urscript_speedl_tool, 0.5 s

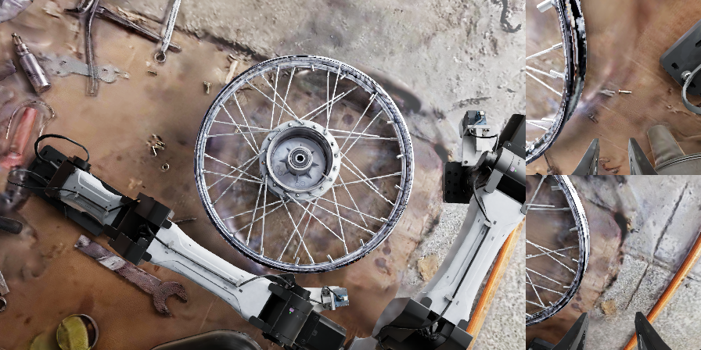R 338 1106 166, 0 99 12, 100 0 -2, 45. L 25 1189 -32, -2 100 8, 12 8 -99, 28. Camera 1288, 0 99 16, 100 0 0

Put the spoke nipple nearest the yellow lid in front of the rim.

speedl(in_tool([0.000, 0.000, 0.000, 0.00, 0.00, 0.00]), a=5) # right
rq_move(130) # right
speedl(in_tool([0.001, 0.000, -0.002, -0.01, 0.00, 0.00]), a=5) # left
rq_move(180) # left
